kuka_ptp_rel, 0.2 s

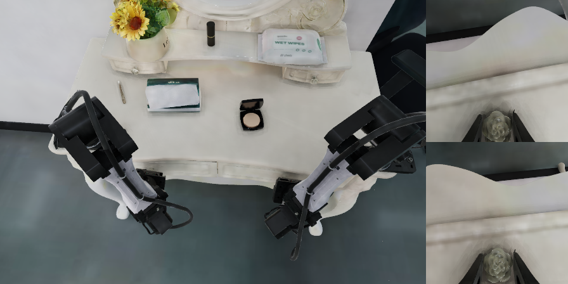R joints 127 127 49 -33 36 -43, -50 -173 62, 64 12 -76, -1 99 15, 32. L joints -132 132 52 -48 -25 44, -52 234 60, 69 13 -71, 0 98 18, 32. Camera -384 0 908, 47 6 -88, 9 -100 -1

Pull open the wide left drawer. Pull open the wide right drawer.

R: PTP_REL {A1 4.02, A2 2.55, A3 5.77, A4 -5.31, A5 -1.68, A6 4.69}
R: GRIP(28.3)
L: PTP_REL {A1 -2.58, A2 1.17, A3 4.93, A4 -3.29, A5 3.82, A6 -1.10}
L: GRIP(28.2)
